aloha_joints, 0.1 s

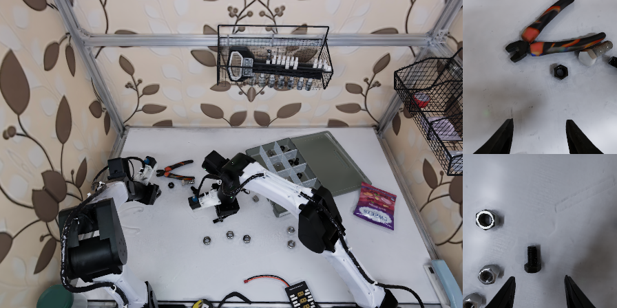R joints 50 142 131 -69 -12 -56, 307 119 59, -6 28 -96, 95 30 3, 49. L joints 16 97 55 -21 19 32, 384 361 55, 52 -19 -83, -35 -94 0, 54. Camera -121 64 881, 63 2 -78, 1 -100 -1
[0.276, 1.687, 0.962, -0.363, 0.324, 0.559, 0.58, 0.871, 2.484, 2.292, -1.205, -0.217, -0.986, 0.53]

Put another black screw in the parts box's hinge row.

[0.276, 1.687, 0.962, -0.363, 0.324, 0.559, 0.58, 0.882, 2.488, 2.288, -1.210, -0.249, -0.979, 0.53]
